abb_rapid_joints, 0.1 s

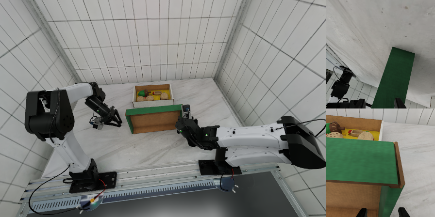R joints 67 58 21 -1 54 28, 237 -152 128, 93 2 -36, 5 -100 6, 32. L joints -2 104 74 -79 37 -92, 254 195 102, -28 -59 -76, 94 -1 -35, 29. Camera -164 -1 675, 66 -7 -75, -11 -99 0
T_ROB_R: MoveAbsJ [67.5,57.5,20.9,-1.2,54.4,28.4], vmax, fine, tool0;
T_ROB_R: g_MoveTo 32.4;
T_ROB_L: MoveAbsJ [-1.9,103.8,74.0,-79.2,36.9,-91.9], vmax, fine, tool0;
T_ROB_L: g_MoveTo 28.9;

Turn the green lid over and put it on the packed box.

T_ROB_R: MoveAbsJ [72.3,46.9,22.3,-15.7,60.5,35.3], vmax, fine, tool0;
T_ROB_R: g_MoveTo 33.1;
T_ROB_L: g_MoveTo 29.4;
